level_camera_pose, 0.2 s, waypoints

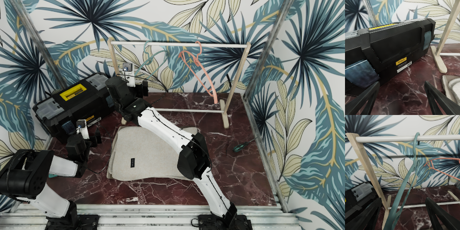R -154 534 629, 9 16 98, 100 1 -9, 84. L -412 782 535, -21 26 94, 98 12 18, 89. Camera 884, 1 77 63, 100 -1 0
R462633407509516598600501491084 L397696384479526594598512518089

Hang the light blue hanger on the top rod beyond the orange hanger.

R461634409509516598600500491084
